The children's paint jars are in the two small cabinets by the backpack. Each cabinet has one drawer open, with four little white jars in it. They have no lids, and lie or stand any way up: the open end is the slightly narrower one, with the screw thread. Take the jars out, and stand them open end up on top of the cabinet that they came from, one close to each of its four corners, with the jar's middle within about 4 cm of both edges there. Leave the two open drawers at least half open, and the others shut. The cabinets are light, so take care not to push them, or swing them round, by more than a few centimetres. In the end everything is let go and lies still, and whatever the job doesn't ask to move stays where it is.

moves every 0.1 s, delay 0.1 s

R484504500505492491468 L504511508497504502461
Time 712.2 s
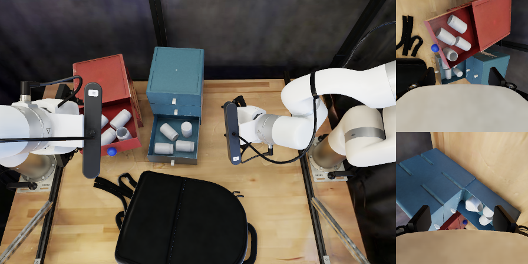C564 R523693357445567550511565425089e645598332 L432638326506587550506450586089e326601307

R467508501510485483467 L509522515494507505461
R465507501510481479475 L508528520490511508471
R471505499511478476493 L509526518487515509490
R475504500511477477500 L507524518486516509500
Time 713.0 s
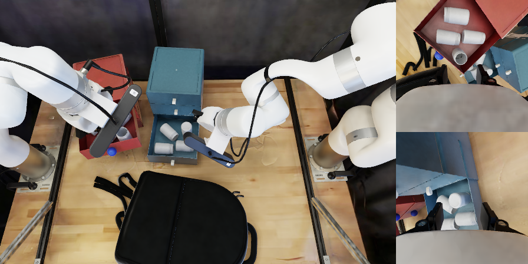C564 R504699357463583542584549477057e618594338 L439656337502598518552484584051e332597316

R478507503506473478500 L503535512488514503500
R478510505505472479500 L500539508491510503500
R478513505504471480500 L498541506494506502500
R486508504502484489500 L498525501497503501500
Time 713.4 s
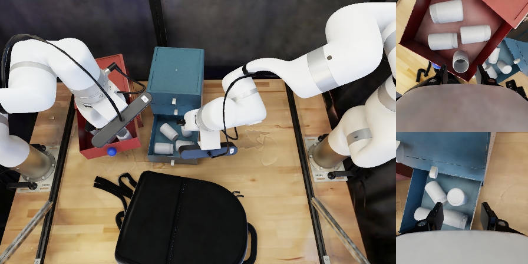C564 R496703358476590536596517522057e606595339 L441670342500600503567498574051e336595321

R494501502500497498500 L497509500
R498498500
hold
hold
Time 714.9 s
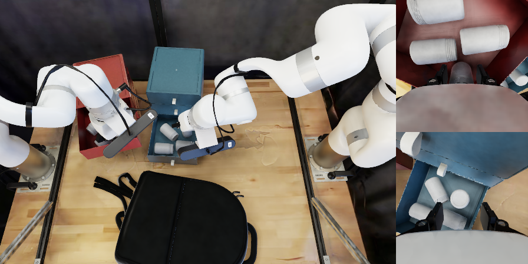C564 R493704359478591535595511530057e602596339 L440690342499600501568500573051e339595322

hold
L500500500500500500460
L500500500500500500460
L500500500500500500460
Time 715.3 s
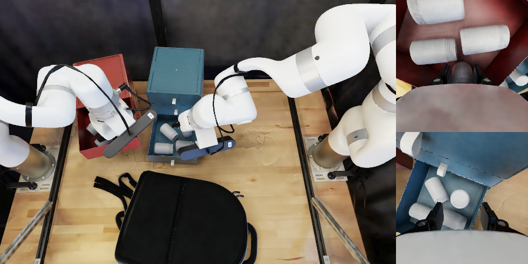C564 R493704359478591535595511530057e602596339 L440690342499600501568500573040e339595322

L500500500500500500462
L500500500500500500462
L500500500500500500462
R494511504501491494500 L498485503
R487523508502481488500 L496469506
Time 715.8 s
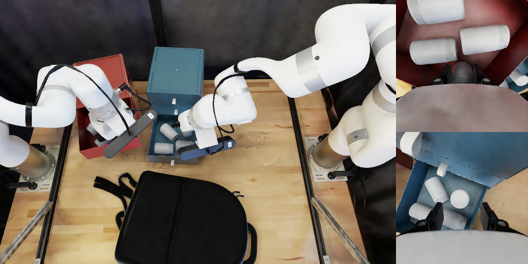C564 R493705359478591534594510533057e600597339 L439689342499600501568500573040e339595322

R489530510501488491500 L498451513
R492528509500497497500 L496442517500499499490
R496524508 L495449536500490498490
R498521508 L493461553501482498490
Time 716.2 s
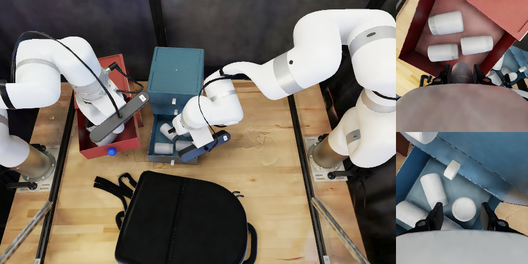C564 R489715362482593532589501547057e591600341 L436671348498600500567501575040e335595321

R498516506 L489475562500476499490
R499513506 L490482563500475499490
R499507504 L488489566500477500490
R500503502 L489492566500479500490
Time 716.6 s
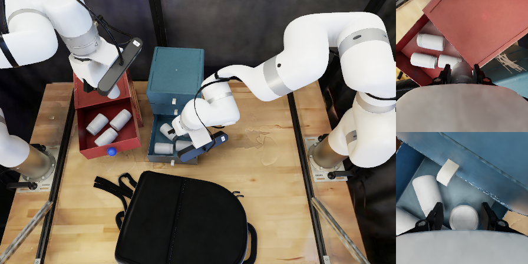C564 R488721365483593532589500546057e587602342 L432661372499600500539500592040e339595322

L488497567500486500490
L488500567500492499490
L488508561500496499490
L489514555
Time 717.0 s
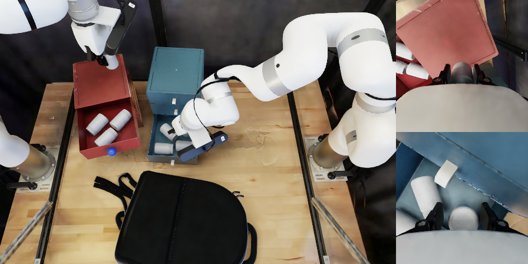C564 R488721365483593533589500546057e586603342 L428661399499600500524500597040e348593328

L493521533
L496524515
L498521503
L497518500
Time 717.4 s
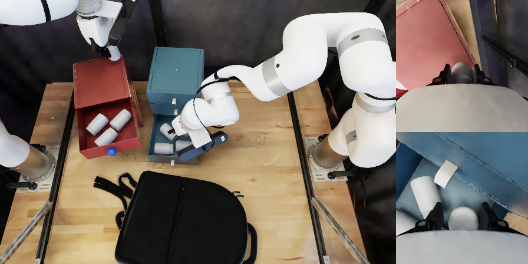C564 R488721365483593533589500546057e586603342 L426669411500600501523499597040e353593333

L499509500
L499504500
hold
hold
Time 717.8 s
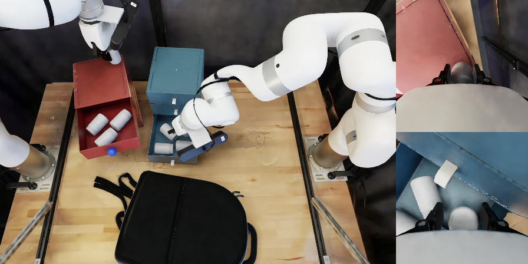C564 R488721365483593533589500546057e586603342 L425672410499600500523500597040e353593333

hold
R500500500500500500460 L499500500500499500518
R500500500500500500460 L499500500500499500518
R500500500500500500460 L500500500500500500516
R500500500500500500460 L500500500500500500505
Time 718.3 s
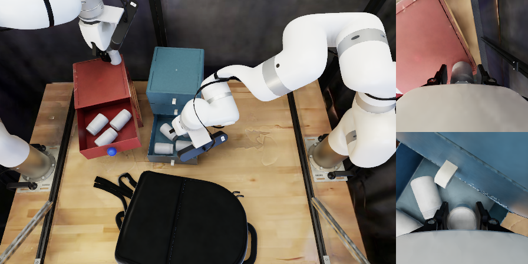C564 R488721365483593533589500546041e586603342 L425672410499600500522500598054e353593333

R500500500500500500460
R500500500500500500460
hold
R499484496 L500486500
R497468493 L500472500
R490448488 L505457498499501498500
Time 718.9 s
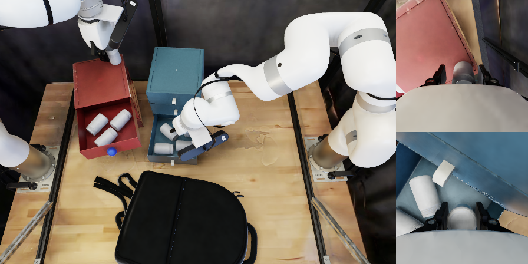C564 R488718364484593533589499546041e588602341 L425669410498600499522501598056e353593333

R490439486 L508450494498503497500
R488434485505508509490 L519466479491508491500
R487435485511515514490 L529486463484512485500
R490446484515518519490 L527503461482513483500
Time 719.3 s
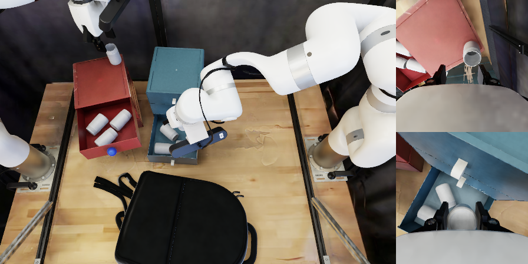C564 R485695360481590540593503537041e597598339 L431654402508599488531509595056e353593333

R490453486517522525490 L526510463481514482500
R494463485517521527490 L524515463481513481500
R494467485517519529490 L524517464481513479500
R495472485516517532490 L523519463482512478500
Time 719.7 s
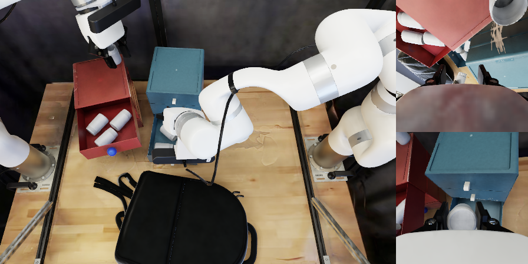C564 R482675356470565569594534509041e600597335 L443657386531585457555520581056e354594334

R494475485515515533490 L524521463483510479500
R493478486515512534490 L526520461486508482500
R492479486515510535490 L527520460488507484500
R485486496513506531490 L524511465493505491500
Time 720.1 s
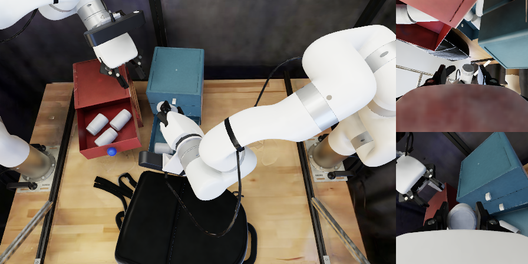C564 R480663352463527589564577503041e594600330 L455663371547560435572516567056e356594336

R475491506511503527490 L519505473498502499500
R475500521506503514490 L512498485
R475508526 L503499494
R480505524
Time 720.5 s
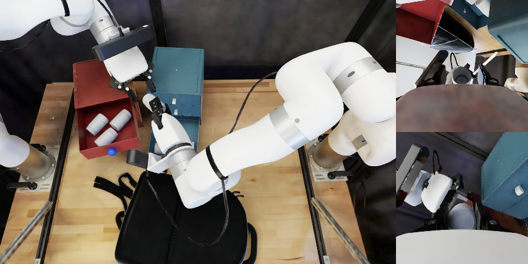C564 R471660355462504592538592511041e584605326 L462665362547556432575515564056e358594337

R485503519
R492502508
R498500504
hold
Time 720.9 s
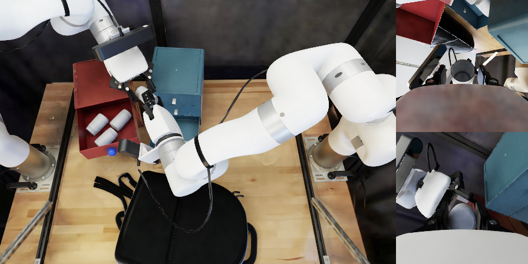C564 R466661362463504593538592511041e580607327 L462665362547556432575515564056e358594337

hold
L500500500499500500460
L500500500499500500460
L500500500500499500460
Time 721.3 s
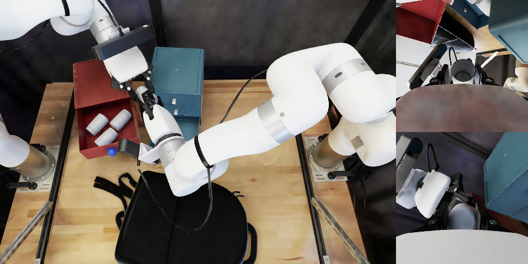C564 R466661362463504593538592511041e580607327 L462665362547555431575515564043e358594337

L500500500500500500462
L500501500500500500462
L500501500500500500462
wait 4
R500500500500500500518
R500500500500500500518
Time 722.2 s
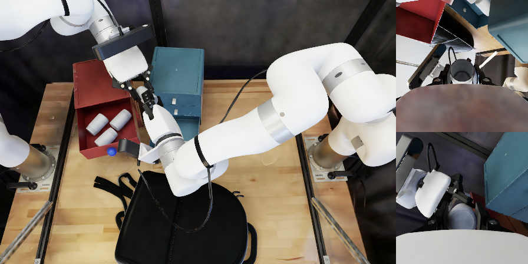C564 R466661362463504593538592511041e580607327 L462665362548555432575515564040e358594337

R500500500500500500517
R500500500500499500506
hold
hold
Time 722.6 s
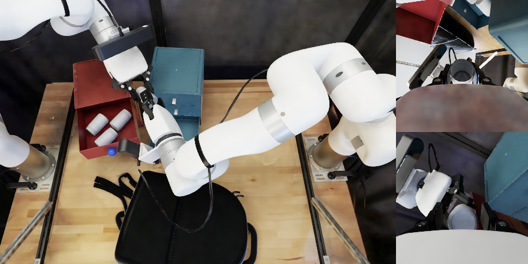C564 R466661362462504592538592511058e580607327 L461665362547555431575515564040e358594337

hold
R504499495 L490502512
R509498490 L479505523
R513497484 L483496539514500500490
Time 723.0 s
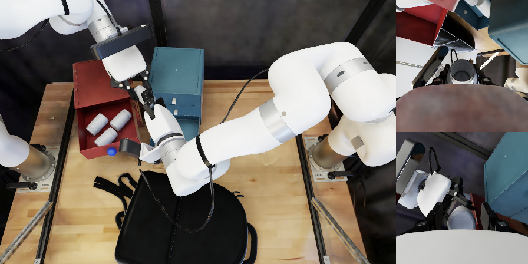C564 R467661361462504593538592511058e581607327 L459666364547555431576515564040e358594337

R514497482500500499500 L492485547527501499490
R514500481498499491500 L504474542534504499490
R513504480496498484500 L508478536537505501490
R507500488497498491500 L512479529537508503490
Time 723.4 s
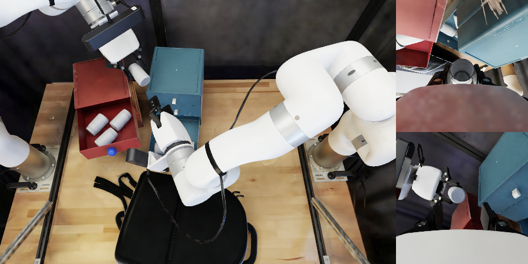C564 R473661354463510592547588510058e585605326 L455662383544579458577490563040e354594334

R501499495 L511483527537508505490
L513486525536509508490
L513489523535510511490
L514493524534510513490
